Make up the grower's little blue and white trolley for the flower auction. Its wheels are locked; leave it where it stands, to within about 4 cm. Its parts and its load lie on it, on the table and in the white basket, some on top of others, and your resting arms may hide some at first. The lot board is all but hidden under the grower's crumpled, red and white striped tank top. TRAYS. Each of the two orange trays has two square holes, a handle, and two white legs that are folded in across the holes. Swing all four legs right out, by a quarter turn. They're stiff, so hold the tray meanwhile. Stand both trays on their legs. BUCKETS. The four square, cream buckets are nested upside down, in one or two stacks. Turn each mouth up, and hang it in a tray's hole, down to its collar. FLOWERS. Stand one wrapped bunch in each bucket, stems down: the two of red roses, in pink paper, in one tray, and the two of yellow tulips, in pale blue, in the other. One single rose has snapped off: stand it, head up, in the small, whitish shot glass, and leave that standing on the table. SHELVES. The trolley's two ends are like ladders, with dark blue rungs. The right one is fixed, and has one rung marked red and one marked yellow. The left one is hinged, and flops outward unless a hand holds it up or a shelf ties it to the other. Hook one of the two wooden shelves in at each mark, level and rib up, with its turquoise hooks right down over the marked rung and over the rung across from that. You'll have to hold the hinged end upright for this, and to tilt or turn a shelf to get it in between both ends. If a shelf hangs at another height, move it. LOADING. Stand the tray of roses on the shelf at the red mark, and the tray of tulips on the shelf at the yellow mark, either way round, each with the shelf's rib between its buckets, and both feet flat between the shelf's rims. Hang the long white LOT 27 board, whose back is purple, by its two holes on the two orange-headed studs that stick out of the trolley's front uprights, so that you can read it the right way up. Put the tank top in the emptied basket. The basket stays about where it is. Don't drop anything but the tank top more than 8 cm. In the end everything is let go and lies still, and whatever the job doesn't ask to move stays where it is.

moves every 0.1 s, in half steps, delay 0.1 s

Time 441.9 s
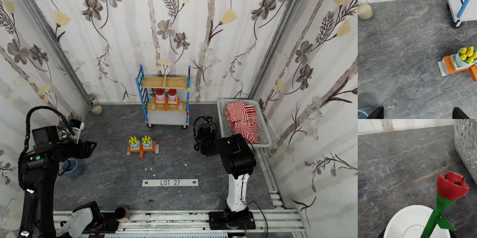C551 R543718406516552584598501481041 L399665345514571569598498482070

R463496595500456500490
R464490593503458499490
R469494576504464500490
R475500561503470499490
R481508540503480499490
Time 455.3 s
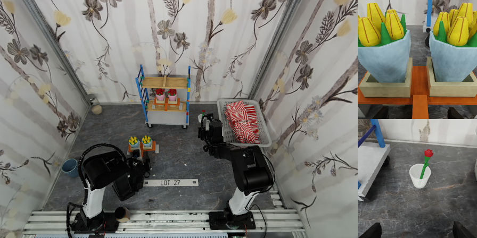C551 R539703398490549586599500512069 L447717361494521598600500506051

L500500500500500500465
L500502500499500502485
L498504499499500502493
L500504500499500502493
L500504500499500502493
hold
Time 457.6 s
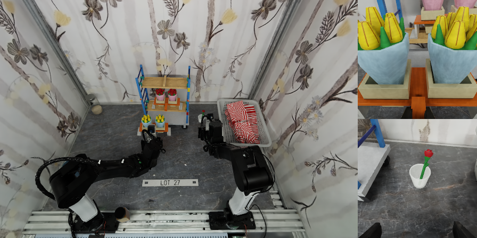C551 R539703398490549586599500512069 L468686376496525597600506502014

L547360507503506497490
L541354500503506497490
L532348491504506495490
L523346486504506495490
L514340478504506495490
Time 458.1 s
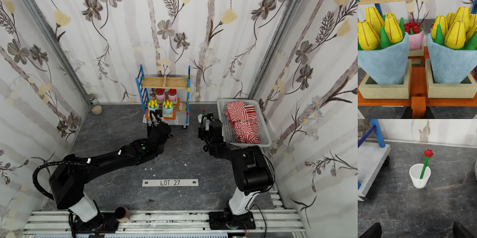C551 R539703398490549586599500512069 L477663380499525597600507499014

L507336473505506493490
L500342478506508492490
L497352486509508489490
L495388511509506489490
L494420534509504489490
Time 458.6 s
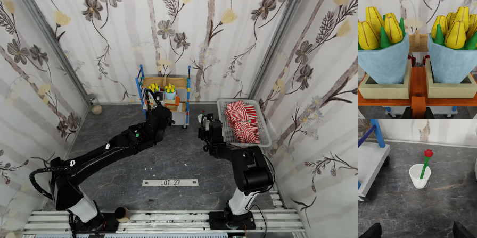C551 R539703398490549586599500512069 L481638379504524597600503495014

L494452534508500492490
L497478527505498498490
L507488509
L509478499505502498490
L507468499507502494490
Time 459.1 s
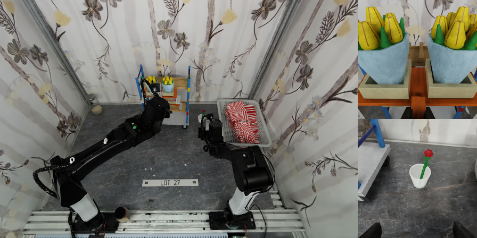C551 R539703398490549586599500512069 L479634384503523597600502496014

L505466498509502493490
L505464498509502493490
L505468498509502493490
L505470498508502492490
L505474498508500492490
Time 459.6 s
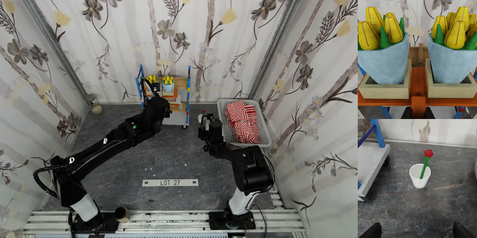C551 R539703398490549586599500512069 L479633384504522597600502496014

L503484497504500495490
L502492496
hold
hold
hold
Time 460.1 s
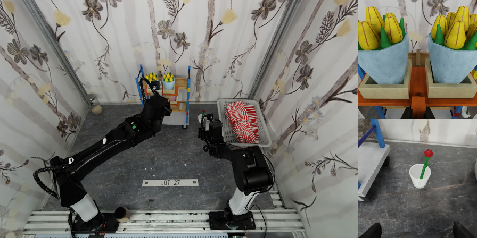C551 R539703398490549586599500512069 L480630384505520598600500495014

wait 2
L498500506
L500500511497502501490
L501498535
L505502556
L506516578494502504490
L505532587492502508490
L508536586490504509490
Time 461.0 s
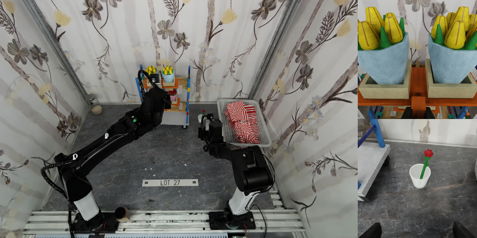C551 R539703398490549586599500512069 L480626391505517598600496496014

L508532579490506509490
L509524573492506508490
L504522569492506508490
L504524564492504508490
L504528562492504508490
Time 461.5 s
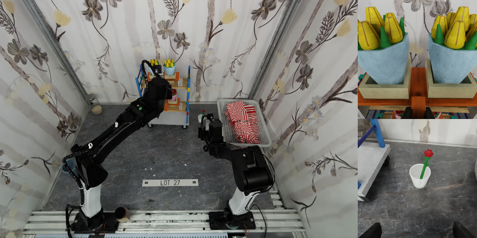C551 R539703398490549586599500512069 L481626406505518598600497496014

L505532552493504506490
L504534543493504506490
L501532529493504506490
L500526520493502506490
L499522513494502504490
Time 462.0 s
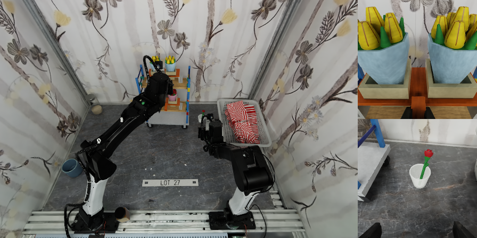C551 R539703398490549586599500512069 L481628413505518598600498496014

L499520513494502504490
L499522513494502504490
L499524513494502504490
L499524513494502504490
L501520509
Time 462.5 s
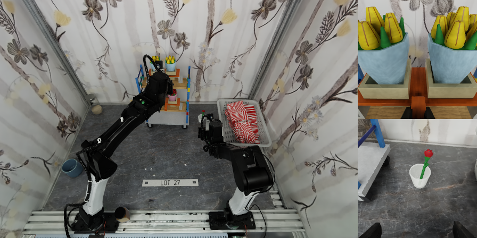C551 R539703398490549586599500512069 L481629414505519598600498495014

L500512504
hold
L501492498
L499490497
L499490497
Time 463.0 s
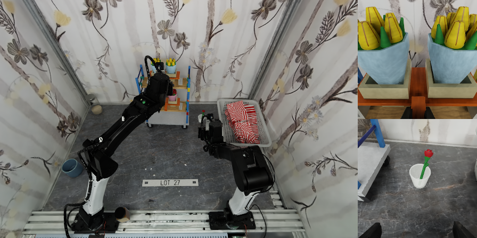C551 R539703398490549586599500512069 L481632415505522597600500495014

L499494497
L499494497
L499494497
L499494497
L499494497
L499496497
L499496497
L501496498
L498496499
L498496499
L498496499
L498496499
L498496499
L498496499
L500496500503500499490
L500496500505500498490
L498502499
L496508498
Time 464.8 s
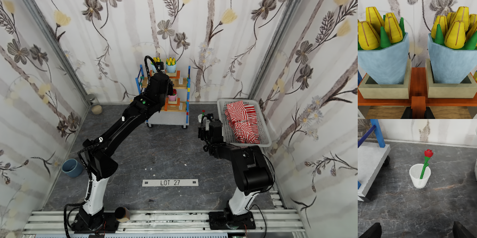C551 R539703398490549586599500512069 L482632416506521598600499494014

L493500497
L492492494
L492496494
L492500494502498501490
L492500494
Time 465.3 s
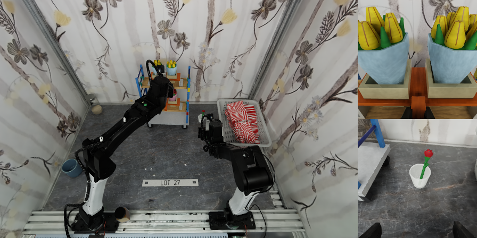C551 R539703398490549586599500512069 L482635416506520598600499494014

L491502496
L493502495
L493502495
L493502495
L493502495
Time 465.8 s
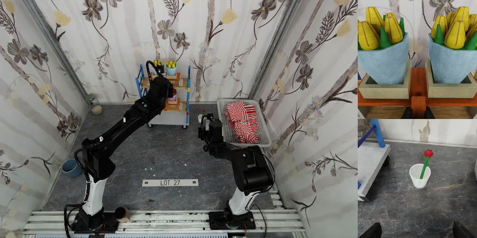C551 R539703398490549586599500512069 L482635416506519598600500494014

L493502495
L494500498
L496500498
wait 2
R480522481486490492500
R461544462472482484500
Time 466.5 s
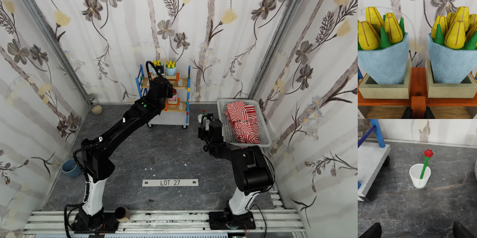C551 R539703398490550586599500512069 L481635415505519598600500495014

R424558434457464469510 L497500497498500499520
R394556415449448461510 L498498495500498500520
R386542394447438456506 L495494470500498500516
R393532378447434454500 L497498451
R413522360448432453500 L499504419
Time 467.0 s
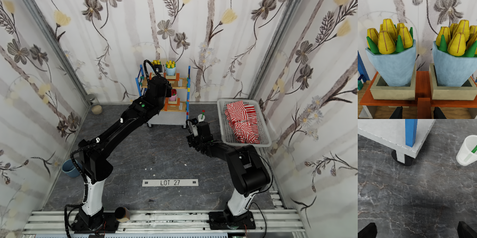C551 R521711387481571567592489538079 L479632413503518598600500497032

R426518348449430451500 L507500399496500500500
R445508334450428449500 L513502401
R460502325450428449500 L514506415496502498500
R480490318450426449500 L511524453495500502500
R497480315448426448500 L513544484491500507500
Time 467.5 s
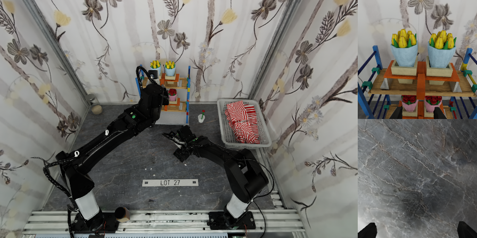C551 R503712362480591536560482578079 L478624393505515599600497496032

R516468316450426449500 L517552505490500509500
R526458316452424450500 L522556509490502509500
R531466337461432458500 L522556509490502509500
R530476361468438463500 L522556509490502509500
R528510407478460476500 L522552509490504509500
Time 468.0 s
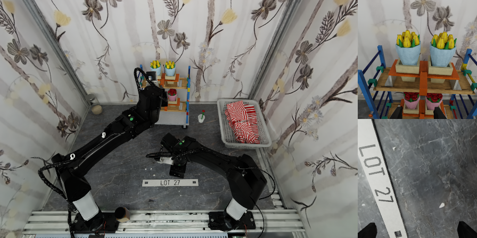C551 R497705335493599510515491598079 L477623391504515599600497497032

R523536445485476485500 L522552509491504507500
R527538466488490488500 L522548509491504507500
R532536470488494486500 L520540508491504505500
R529522473488496488500 L518530508494502504500
R525518476489496489500 L512522507495502502500
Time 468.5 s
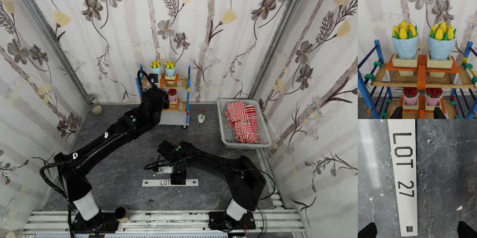C551 R497707328497600506502494600079 L478628392504518598600499496032

R528518475489498489500 L507510503
R526518474488498488500
R528516475488498488500 L498494499
R528516475488498488500 L498492499
R525514476489498489500 L498492499
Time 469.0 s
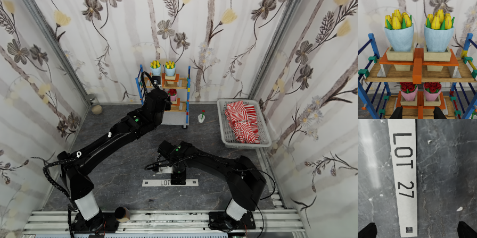C551 R498708328497600506501494600079 L480631392504520598600500496033

R521510481491498490500 L498492499
R512506488494498493500 L498492499
R507502494 L498492499
R502502496 L498492499
L498492499
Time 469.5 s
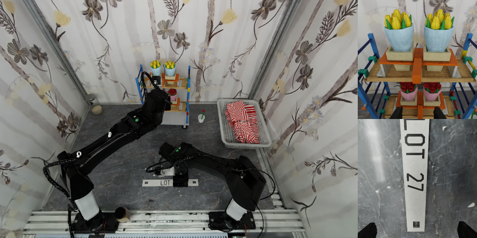C551 R501709325502600501500499600079 L480631392504520598600500496033

L498492499
L498492499
L498492499
L498494499
hold
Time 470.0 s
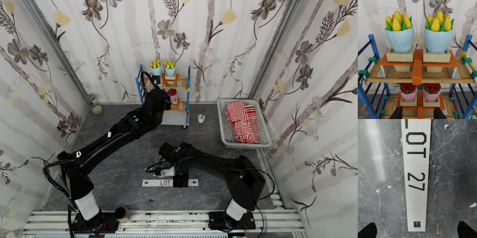C551 R501709325502600501500499600079 L480630392504520598600500496033

hold
hold
R493514506503500503500
R486528512506500507500
R489552511506500507500
R490568509504500506500
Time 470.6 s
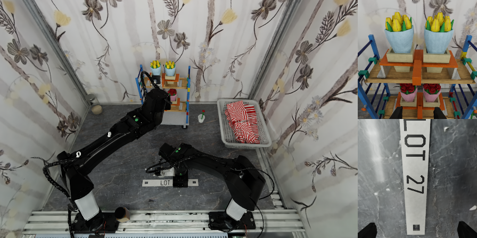C551 R500712325502600502500498600079 L480630392504520598600500496033

R493568506
R492560508505500504500
R491544507505500504500
R491532507
R493524506503502503500
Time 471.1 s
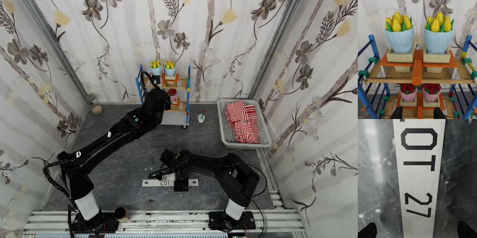C551 R501724325503600501500499600079 L480630392504520598600500496033

R498520504
R498514504502502501500
R501508503
R501504503
R501504503
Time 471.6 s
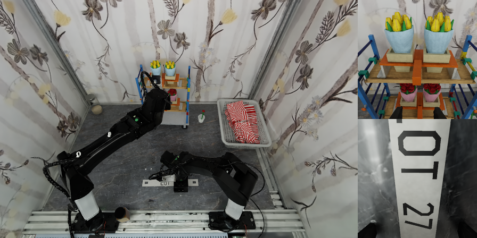C551 R501726325502600501500499600079 L480630392504520598600500496033

R501504503
R501504503
R501504503
R501504503
R501504503
R501504503
R501504503
R502502501
R501502503500500500460
R501502503500500500460
R501502503500502500460
R503502503501502498481
R504502500501500498489
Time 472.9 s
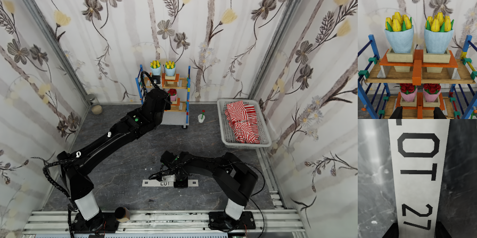C551 R501726324501600501500499600033 L480630392504520598600500496033

R507502499500500496489
R513490495498500495489
R518476492495500491490
R519442495495494491490
R519410497494488489490
R503392536496466494490
R486386576499446502490
R482396616500430504490
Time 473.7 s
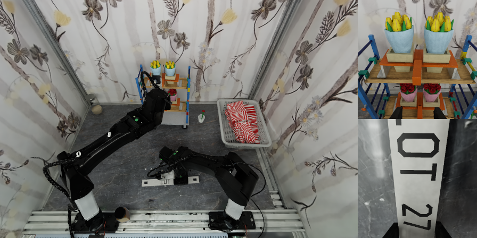C551 R500717327504600500492501600033 L480630392504520598600500496033

R488420627499418502490
R494464608501426498490
R497494585504438502490
R497530544504458502490
R492554525503474503490
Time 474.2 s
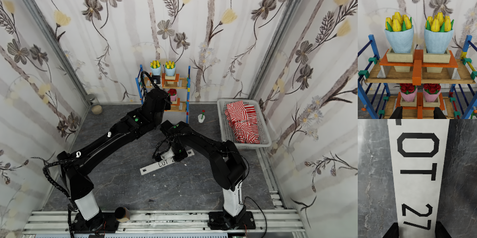C551 R497708352500600503459497591033 L480630392504520598600500496033

R491564511503484503490
R497570503501492503490
R496558500499494502490
R495544502
R494528504501496503490
